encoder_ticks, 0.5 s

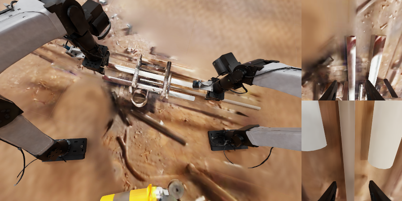R joints 17 91 47 -47 0 -56, 231 -330 23, -1 0 -100, 96 -29 -1, 54. L joints -31 120 109 -80 0 -105, 342 193 124, -1 1 -100, 96 -29 -2, 46. Camera 76 8 554, 24 -5 -97, -5 -100 3
2242,3079,2586,1511,2051,1408,54,1694,3411,3286,1138,2048,857,46

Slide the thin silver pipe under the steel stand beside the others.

2259,3095,2593,1502,2080,1428,54,1694,3411,3286,1138,2048,857,46
